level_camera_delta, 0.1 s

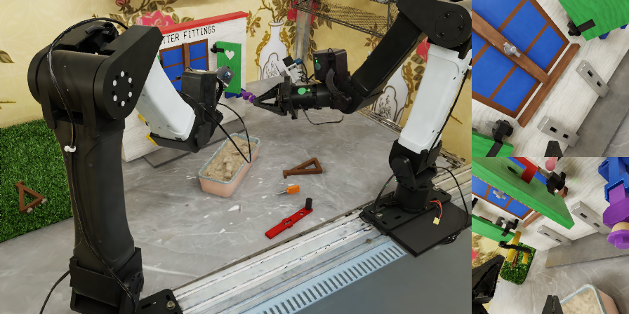R 54 403 832, -94 23 26, 33 79 51, 0. L -98 386 775, -16 25 96, 77 64 -4, 0. Camera 545, 0 56 83, 100 0 0

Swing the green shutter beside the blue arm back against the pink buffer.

R519514513478510511500 L522472519508510475500
